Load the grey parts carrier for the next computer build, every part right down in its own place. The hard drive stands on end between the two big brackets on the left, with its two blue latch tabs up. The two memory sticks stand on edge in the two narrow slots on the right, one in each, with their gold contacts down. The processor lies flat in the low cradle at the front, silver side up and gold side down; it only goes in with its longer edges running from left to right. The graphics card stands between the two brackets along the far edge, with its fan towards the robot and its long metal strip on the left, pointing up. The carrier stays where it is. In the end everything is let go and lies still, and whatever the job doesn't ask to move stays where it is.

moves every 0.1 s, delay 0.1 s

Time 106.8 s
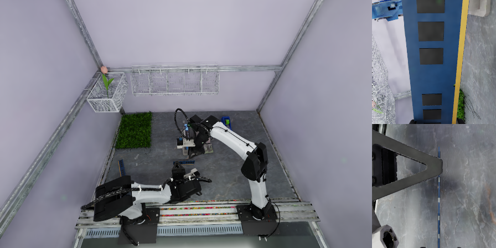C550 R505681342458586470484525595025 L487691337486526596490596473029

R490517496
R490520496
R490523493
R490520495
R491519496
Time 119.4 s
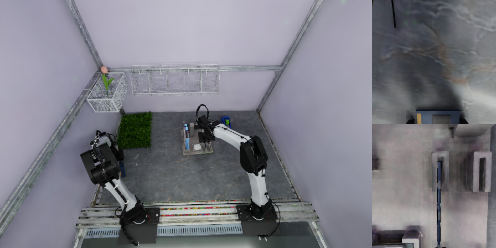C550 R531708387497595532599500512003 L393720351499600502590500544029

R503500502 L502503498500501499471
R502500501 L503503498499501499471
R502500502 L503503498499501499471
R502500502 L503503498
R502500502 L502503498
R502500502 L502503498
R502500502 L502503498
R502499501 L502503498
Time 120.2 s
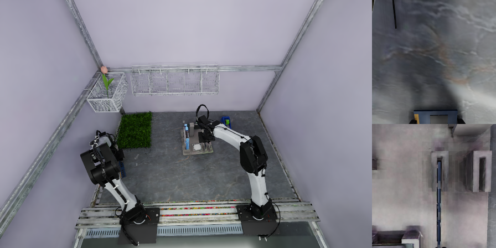C550 R531708387497595531599500511003 L393720351499600502590500544029

R502498502 L503503498
R502498501 L503503498
R501498501 L502503498
L503503498
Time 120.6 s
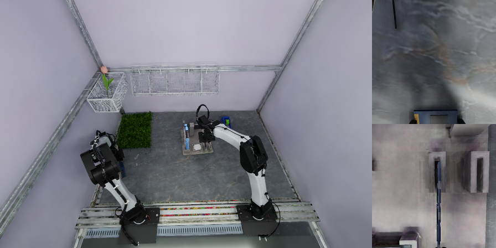C550 R531708387497595531599500511003 L393720351499600502590500544029

L503503498
L502503498
L503503498
L503503498
L503503498
L503503498
L503503498
R499500501 L503503498
R499503501 L502503498
R499505501 L502503498
R499507501 L503503498
R499509501 L503503498
R499511501 L502503498
R500512500 L503503498
R500512499 L503503498
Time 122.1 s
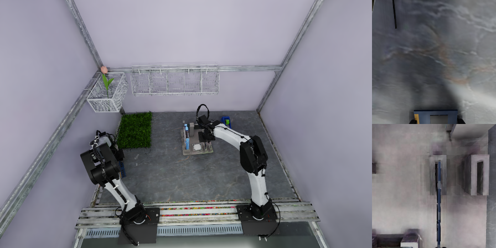C550 R531708388496595532599500511003 L393720351499600502590500544029

R501511498 L502503498
R501511498 L502503498
R501511497 L503503498
R502511497 L503503498
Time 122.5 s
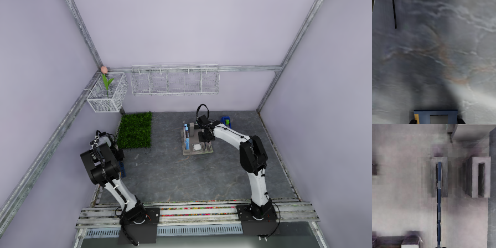C550 R531708388496594533599500511003 L393720351499600502590500544029

R502509498 L502503498
R501509498 L502503498
R501509498 L503503498
R501509498 L503503498
R501509498 L502503498
R502509498 L502503498
R501509497 L502503498
R501508497 L502503498
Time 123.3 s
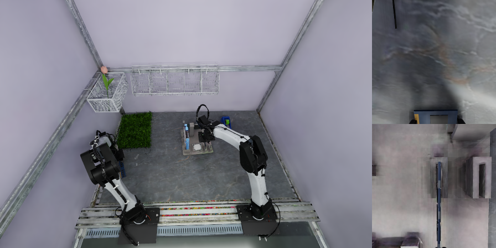C550 R531709388496594533599500511003 L393720351499600502590500544029

R501508497 L503503498
R502508497 L502503498
R502508497 L502503498
R501508497 L503503498
R502508497 L503503498
R501502497 L503503498
R502496497 L503503498
R501491497 L503503498
R501485497 L503503498
R501485497 L502503498
R500485500 L503503498
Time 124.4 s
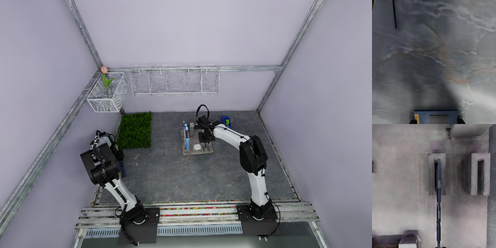C550 R531708387497595532599500511003 L393720351499600502590500544029

R499488500 L502503498
R499488501 L502503498
R498488502 L503503498
R498488502 L503503498
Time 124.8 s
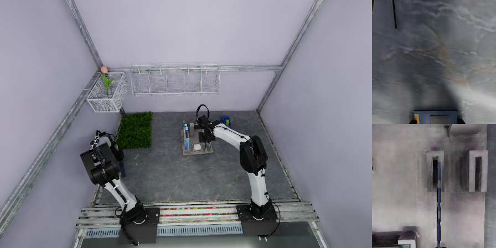C550 R532708387498595531599499511003 L393720351499600502590500544029

R498489502 L503503498
R499493501 L503503498
R500496500 L502503498
R500496500 L503503498
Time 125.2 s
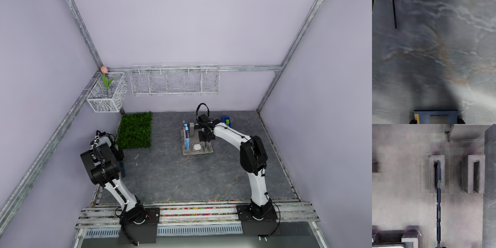C550 R531706388497595531599499511003 L393720351499600502590500544029

R499496500 L502503498
R499496501 L503503498
R499497501 L503503498
R499497501 L503503498
R499497500 L502503498
R499497500 L502503498
R500497501 L503503498
R500497501 L503503498
R500498501 L503503498
R499500500 L502503498
R499504499501498501498 L503503498
R499504499 L503503498
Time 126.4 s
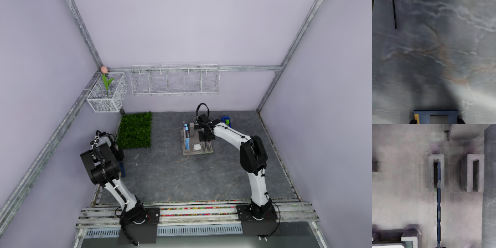C550 R531706388497595531599499511003 L393720351499600502590500544029

R500504499 L503503498
R500503498 L502503498
R500502498 L503503498
R500502497 L503503498
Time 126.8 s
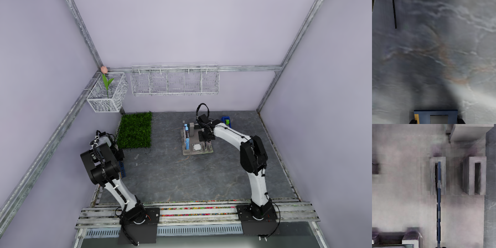C550 R531706388497595532599500511003 L393720351499600502590500544029

R501502497 L502503498
R500502497 L502503498
L503503498
L503503498
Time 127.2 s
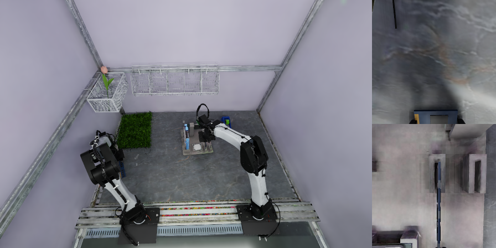C550 R531707387497595532599499512003 L393720351499600502590500544029

L503503498
L503503498
L502503498
L502503498
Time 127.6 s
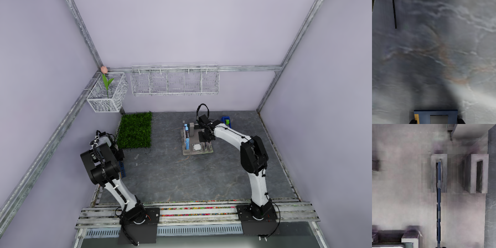C550 R531707387496595532599500512003 L393720351499600502590500544029

L503503498
R501503499 L503503498
R501505499 L502503498
R501507499 L502503498
R501507500 L503503498
R500508501 L503503498
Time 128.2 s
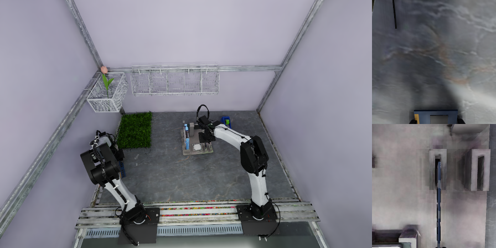C550 R532708387496595531599500512003 L393720351499600502590500544029

R499508502 L502503498
R499505502 L503503498
R500504502 L503503498
R500504501 L503503498
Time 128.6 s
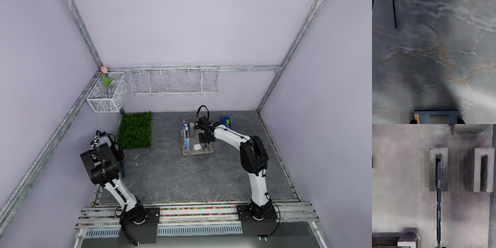C550 R531710387496595532599500512003 L393720351499600502590500544029

R500503501 L503503498
R501503501 L502503498
R500503501 L503503498
R500503500 L503503498
R500503501 L503503498
R501503500 L503503498
R501503500 L503503498
R500503500 L502503498
R501503500 L503503498
R501503500 L503503498
R501507500 L503503498
R501511500 L503503498
R501514500 L502503498
R501515499 L502503498
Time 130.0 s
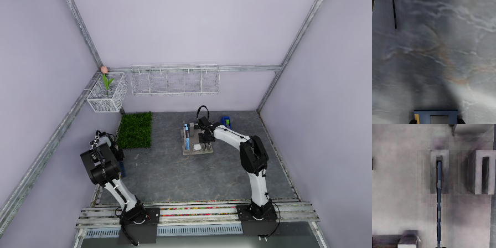C550 R531710387495594533599501512003 L393720351499600502590500544029

R501516500 L503503498
R501517499 L503503498
R501517499 L503503498
R501514499 L502503498
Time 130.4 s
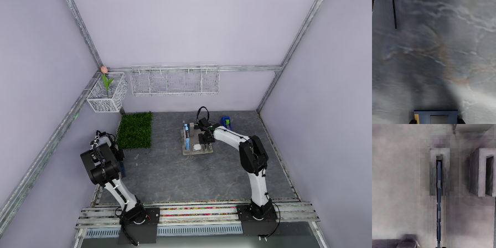C550 R531713387495594533599501512003 L393720351499600502590500544029

R501511499 L503503498
R501509499 L503503498
R501509499 L503503498
R501509499 L503503498
R501509499 L502503498
R501508499 L503503498
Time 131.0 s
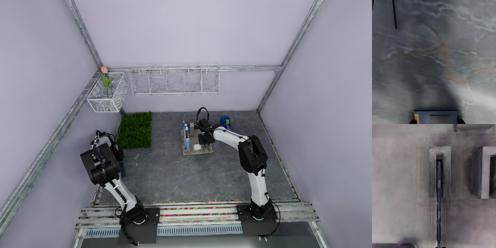C550 R531714387495594533599501512003 L393720351499600502590500544029

R501505498 L503503498
R501502499 L503503498
R501502498 L502503498
R501502498 L502503498
R501502498 L503503498
R501502498 L503503498
R501502498 L503503498
R501502498 L503503498
R501502498 L502503498
R501502498 L503503498
R501502498 L503503498
R501502498499500499514 L503493498
R501502498499500499514 L503483498
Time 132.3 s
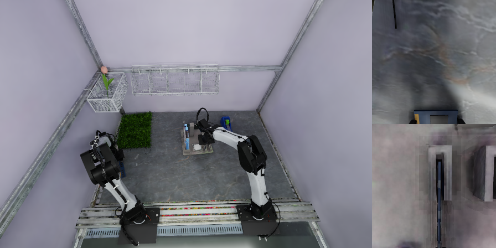C550 R531715387496594533599500512005 L393720351499600502590500544029

R501495499499500499511 L510470498500501498490
R499483501 L517457499502501496490
R498480504 L514458502504501497490
R496470501502500502500 L521456505507501496490
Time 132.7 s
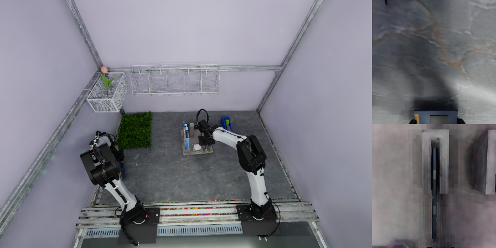C550 R532717386498596529599499512016 L395716349503600500590497544029

R493460500503499504500 L531460505508501494490
R492456500504499505500 L535465504507501493490
R487449495504498508500 L542468501507500491490
R483443490505497511500 L545472499507500490490
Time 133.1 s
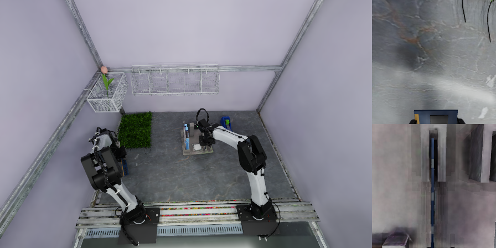C550 R533715384498596526599499513016 L402709350507600506590491542029

R478439487506496514500 L549474497507500489490
R480447491506497512500 L537477499506499491490
R477455483505496513500 L537477500506499491490
R476463475503495515500 L540477501507499490490
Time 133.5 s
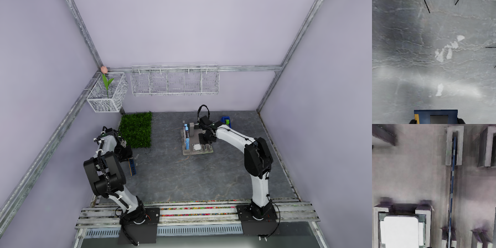C550 R529703380488595527598508516016 L416705350517598511589480541029

R473463468502494517500 L546475500508499489490
R474462479504495516500 L537476502508500491490
R471458482506495518500 L536476503508499491490
R470459480505495519500 L538477502508499490490
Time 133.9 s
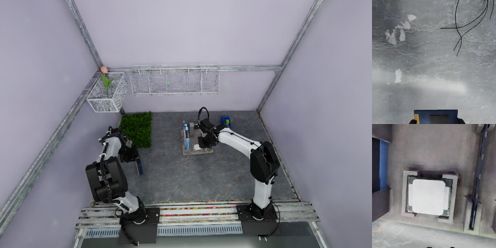C550 R525700371479595523596517521016 L426702349525596515587471539029

R468459472504494521500 L545476501509499489490
R471461481505495518500 L536477503509499491490
R470459481505495519509 L535475505509499491490
R470459479505495520509 L538476506509499490490
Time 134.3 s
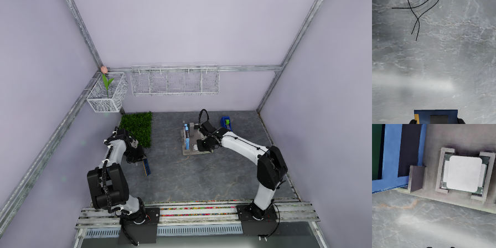C550 R519695362466592520592529525018 L438699348533592519585462537029

R468458471504494521505 L544475505510499489490
R472460479505495519500 L536477504509499490490
R471458480505495520500 L535475505510498490490
R470458479505495521500 L538475506510499489490
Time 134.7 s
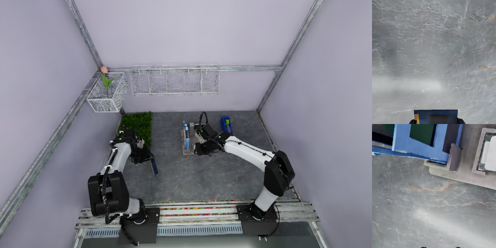C550 R514691353454587516587540529024 L449696348541588523581453535029

R468457471504494522500 L545474505511499488490
R472458478504495519500 L535475506510500490490
R471456479504495520500 L534474508510498490490
R471456478504495521500 L538474508510498489490
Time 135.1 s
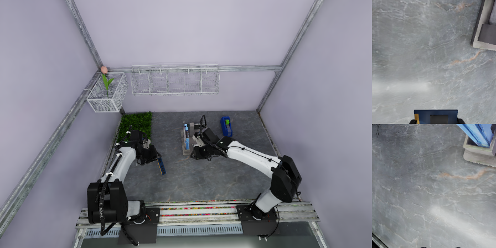C550 R508686345443581512579551532024 L460693347548583527577445532029

R470457472504494522500 L543473506511499488490
R474458477504495520500 L535474506510500489490
R480461489505497517500 L529473509510498490490
R486466498505499513500 L526475509509498491490
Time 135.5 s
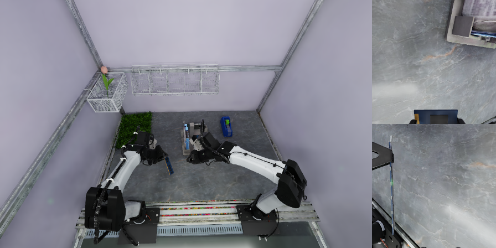C550 R503682337433574508571561535024 L471690347554578531573438529029

R489470500505499510500 L525476507509499491490
R491472500505499509500 L523476507509500492490
R492473500505499509500 L519476508509499493490
R492473500505499508500 L517477507509500494490
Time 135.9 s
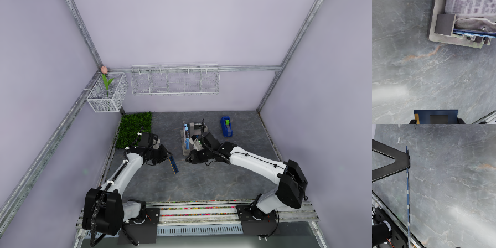C550 R501680337431571508569563535024 L478688348558574533569433529029

R493475500505499507500 L515478506509500494490
R494482500504499505500 L513478506508500495490
R496488501503500503500 L513479506508500495490
R497493502 L513478506509500495490
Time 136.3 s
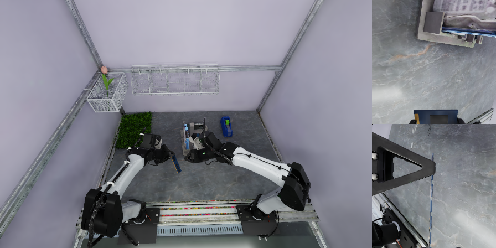C550 R500676336427567510565565538024 L481688348560572534567431528029

R498495502 L510479506508500496490
R499496502 L507480506508500496490
R500498502 L505481506508500497490
L505481506508500497490
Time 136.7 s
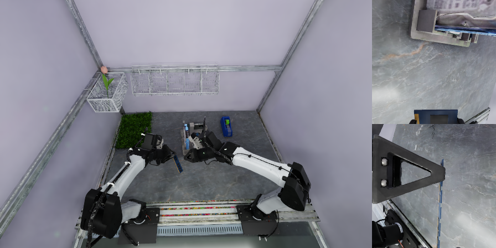C550 R499674336426566510564566538024 L482687348561571535565429527029

L504481505507500498490
L504481505507501498490
L503483505506500498490
L503486506505500499490
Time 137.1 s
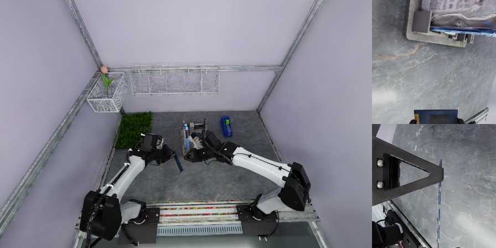C550 R499674337426566511565566539024 L483685348562569537565428526029

L503489505504500499490
L502492504
L500496503
L499499502
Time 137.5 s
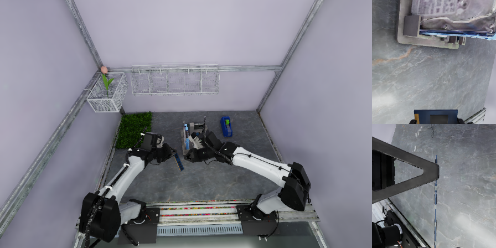C550 R499674337426566511565566538024 L484683349563567539564426523029

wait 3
R492507500
R485513501
R483515502
R482520504
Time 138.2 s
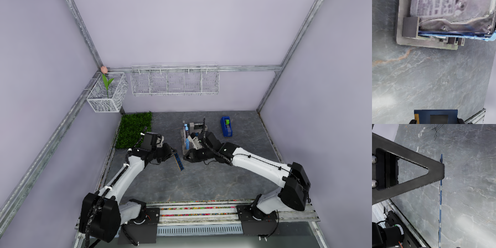C550 R497674336425566511564566540024 L484682349563567540564426522029

R484521505
R485518505
R487515505
R488513505
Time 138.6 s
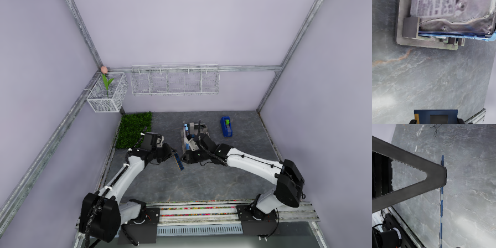C550 R494678336426566511564566540024 L484682349563567540564426522029

R489513504
R489514504
R489516503
R490515504
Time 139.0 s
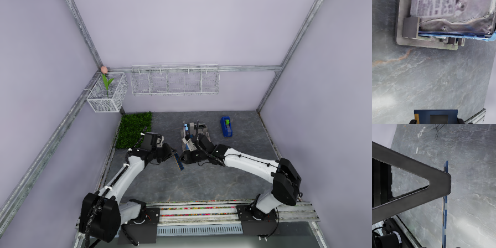C550 R491680337425565511564566540024 L484682349563567540564426522029

R493513503
R495511503
R496510502
R496510502
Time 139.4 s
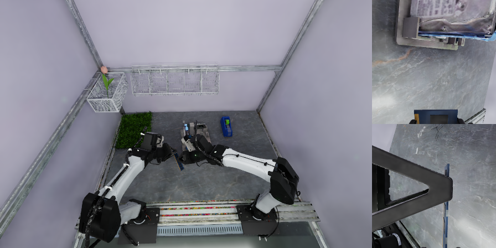C550 R490680337425565511564566540024 L484682349563567540564426522029

R497510502
R498509501
R499506500
R499502500
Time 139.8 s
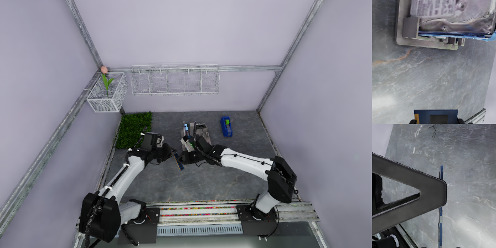C550 R489683338426566511565566539024 L484682349563567540564426522029

hold
hold
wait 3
R500500500499500500476
R500500500499500500476
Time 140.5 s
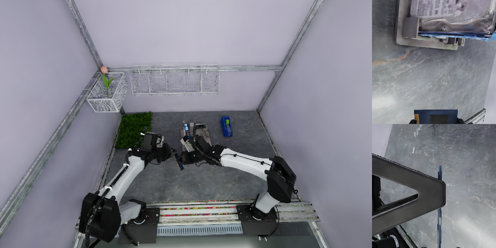C550 R489683338426566511565566539017 L484682349563567540564426522029

R500500500499500500491
hold
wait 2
L500500499500500500523
L500500499500500500523
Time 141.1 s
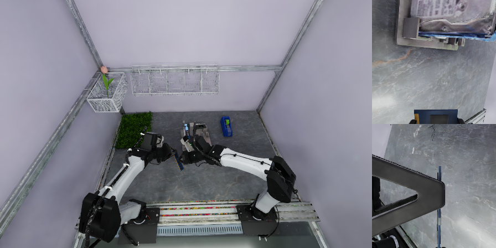C550 R489683338426567511565566538003 L484682349563567540564426522030

L500500500500500500521
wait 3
L493495497
L487490494
R513503503501502496499 L475485490
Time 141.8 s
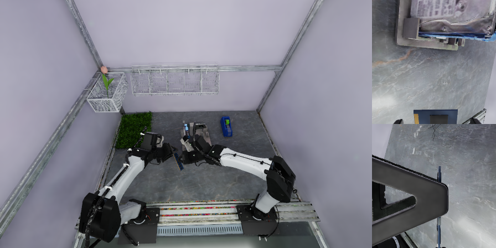C550 R489683338426566511565566538003 L483682350563567540564427522051

R526506509502504493499 L467480485
R526505508502504493499 L474484484499503499500
R536505513503506491499 L477489482497505499500
R542505514504506489499 L477494481496505499500
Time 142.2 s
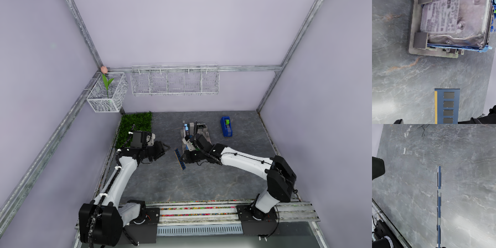C550 R492684340429570512569563536003 L473677350560566544564426523051

R549507516505507486499 L472494482496505499500
R540507512504505488499 L481496484497505499500
R541509511504505487499 L483497483497506498500
R543511513503505486499 L480498483496505497500
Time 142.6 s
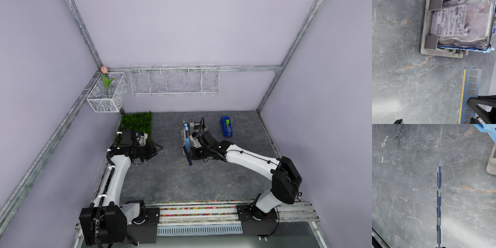C550 R503685345437575518576556533003 L463674348560567544565427522051

R549511518503506484499 L472496485496504497500
R540508514503505487499 L482496486497504497500
R538506516503505487499 L485496485497506497500
R537503520504505486499 L484495483497506496500
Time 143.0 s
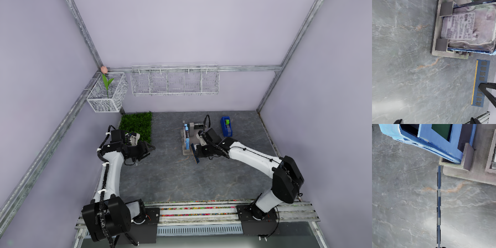C550 R514689351449583523585545528003 L453674347559568544566428523051

R541503527504506485499 L476494485497504496500
R532502522504504487499 L485495486497504496500
R530508523502504486499 L499496486497505495500
R531512525501504484499 L509497487497505495500
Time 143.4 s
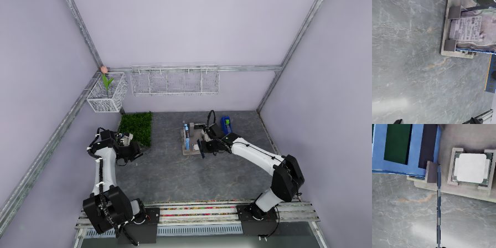C550 R523689359458586528590535524003 L444673346558569543567429523051

R535512533501506482499 L510497489498503494500
R530509526501505485499 L509497491498502495500
R528508526500504485499 L508496492497502494500
R528509527500504484499 L508497493497501495500
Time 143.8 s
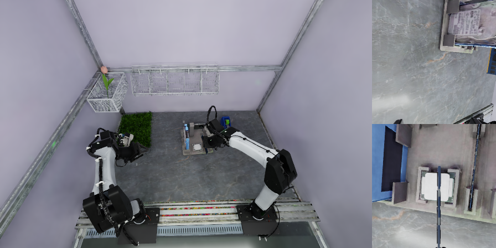C550 R529691368469590531595525520003 L445672344560568542566428521051

R531510536500505482499 L505498495498501497500
R527510525499504485499 L503499498
R525514522499503485499
R522515518498503486499
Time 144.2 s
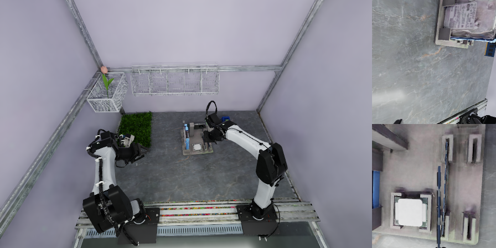C550 R534693378481593533598515515003 L447672343563567540564426522051

R521515522499503487499
R520514517499503489499
R518515511499502491499
R514514508499501492499
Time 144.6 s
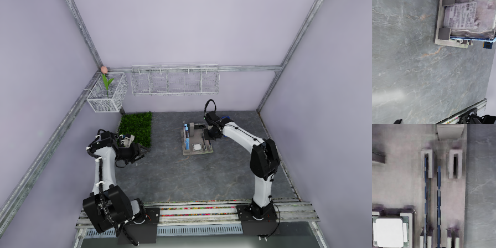C550 R537697385490594533599506513003 L447672343563567540564426522051

R511514507499501494499
R510513507500501494499
R510511507500501495499
R509510508501501496499
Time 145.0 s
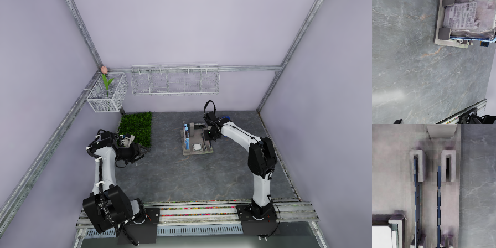C550 R538700386493595531599504512003 L447672343563567540564426522051

R508510509501501496499
R508511509501501496499
R508509507501500496499
R508505506501500496499
